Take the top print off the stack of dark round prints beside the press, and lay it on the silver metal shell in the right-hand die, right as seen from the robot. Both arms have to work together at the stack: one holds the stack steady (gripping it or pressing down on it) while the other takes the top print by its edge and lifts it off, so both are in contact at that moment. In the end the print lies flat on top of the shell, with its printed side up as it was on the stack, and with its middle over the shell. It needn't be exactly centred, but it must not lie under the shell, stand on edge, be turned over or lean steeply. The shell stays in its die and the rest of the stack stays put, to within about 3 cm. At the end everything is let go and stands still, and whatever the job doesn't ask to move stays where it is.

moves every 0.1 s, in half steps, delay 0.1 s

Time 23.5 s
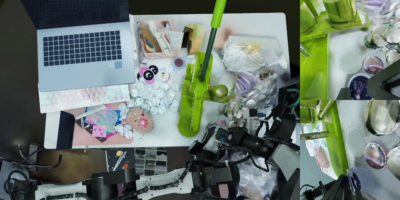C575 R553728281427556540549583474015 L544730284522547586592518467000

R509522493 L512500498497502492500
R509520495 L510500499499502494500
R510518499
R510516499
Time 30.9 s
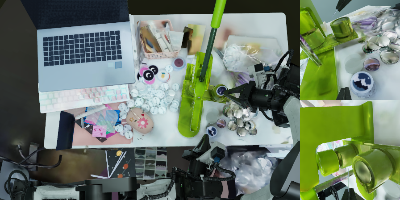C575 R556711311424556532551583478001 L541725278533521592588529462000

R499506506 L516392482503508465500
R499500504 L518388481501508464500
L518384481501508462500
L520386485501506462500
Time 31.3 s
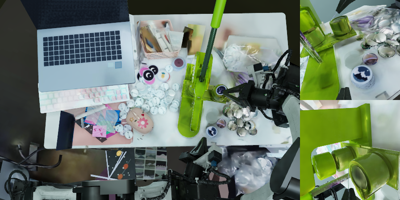C575 R556712312424556532551583478001 L540725276536522591586530459000

L521388491503502463500
L524392497503500463500
L522394497501500465500
L522396497501500465500
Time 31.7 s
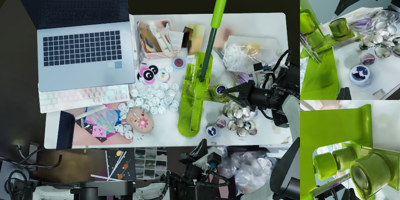C575 R556712312423556532551583478001 L539724275539521590585529456000

L522396497501500465500
L520404497502500467500
L516422500502500473500
L510452501501500482500
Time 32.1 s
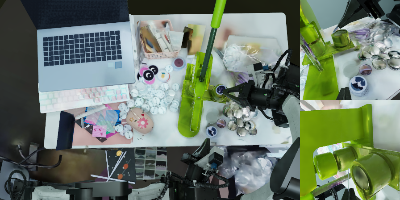C575 R556712312423555532551583478001 L541715274541517590587521456000

L506482501501498492500
L504498501
hold
L500504502
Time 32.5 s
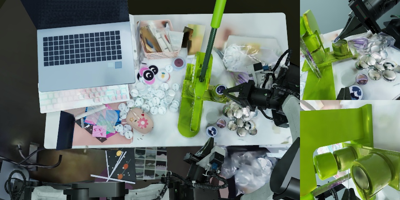C575 R556712312423555532551583478001 L543710274542514590589515456000

L496510501
L496512501
L496512501
L496510501
L496510501
L496510501
L498510500
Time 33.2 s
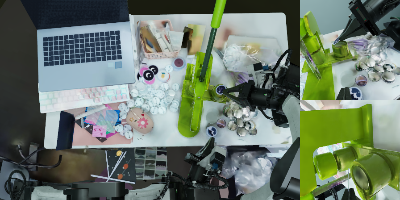C575 R556712312423555532551583478001 L543709274542514590589514457000

L498510500
L500508500
L500508500
L500506500
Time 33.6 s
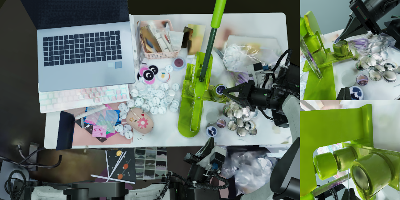C575 R556712312423555532551583478001 L542710274541514590589515457000

L500506500
L500506500
R500504500500498500514 L500506500
R500506500500498500513 L500506500
R504504499500498500509 L500506500
R508500497 L500506500
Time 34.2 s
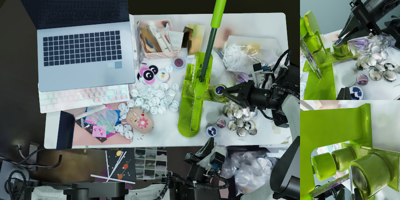C575 R556713312423555532550583477012 L542710274541514590589516457000

R515496494 L500504500
R523496491
R530494486
R538494481
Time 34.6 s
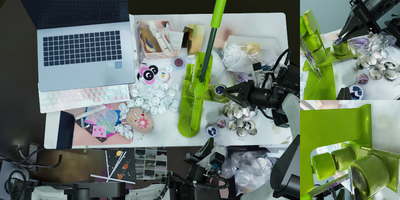C575 R556713312423555531551583479012 L542710274541514590589516457000

R549480475497502494500
R552468470494504489500
R550450469492504483500
R548436465489506477500
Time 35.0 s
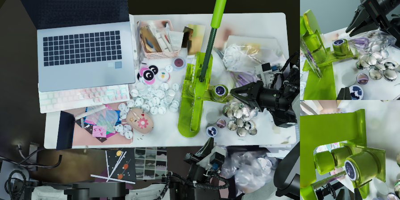C575 R563710311424556533552583478012 L542710274541514590589516457000

R534444467489504481500
R522456471494502485500
R512476472494500489500
R511488474495500491500
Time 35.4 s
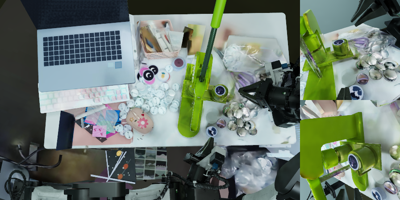C575 R567704310428561532556579475012 L542711274541514590589516457000

R511488478497500492500
R512486482499500492500
R510486484501500494500
R507488491
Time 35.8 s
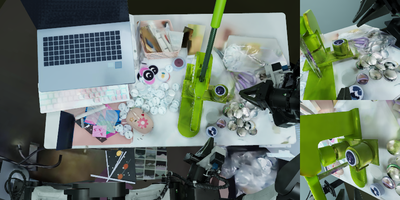C575 R567704308429564531558577473012 L542711274541514590589516457000

R503494495
hold
hold
hold
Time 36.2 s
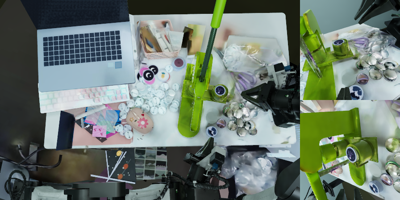C575 R568702307430565531559576474012 L542711274541514590589516457000

hold
hold
hold
hold
